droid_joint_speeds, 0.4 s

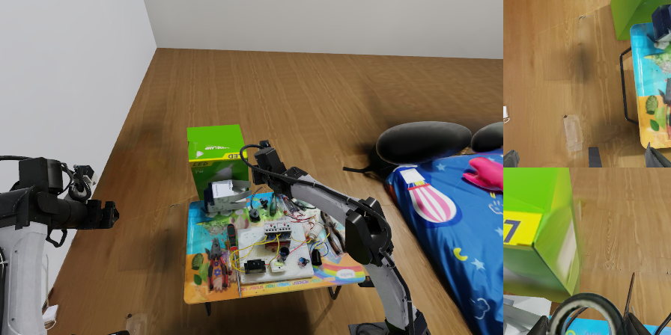R joints 37 133 117 -23 22 17, 544 -41 162, 80 15 -58, 16 -99 -2, 54. L joints 11 77 99 -84 7 12, 277 409 315, 48 -1 -88, -3 -100 0, 92. Camera -106 27 887, 67 -3 -74, -6 -100 -2

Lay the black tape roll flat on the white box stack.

[0.19, 0.62, 0.93, -0.20, -0.57, -0.43, 0.85, 0.00, 0.00, 0.00, 0.00, 0.00, 0.00, 0.00]
